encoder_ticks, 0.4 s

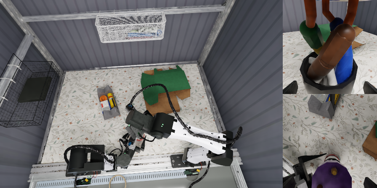R joints 68 79 84 -66 16 26, 165 -20 249, 43 34 -84, 61 -79 -1, 90. L joints -89 108 20 79 -59 -8, 151 -23 96, 87 -49 -7, -49 -87 1, 88. Camera -87 -37 962, 51 -2 -86, -7 -100 -1
2823,2948,3008,1302,2225,2342,90,1035,3273,2279,2952,1378,1962,88

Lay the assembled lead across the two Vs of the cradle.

2786,3070,3214,1083,2142,2332,90,1066,3289,2296,2976,1423,1983,88
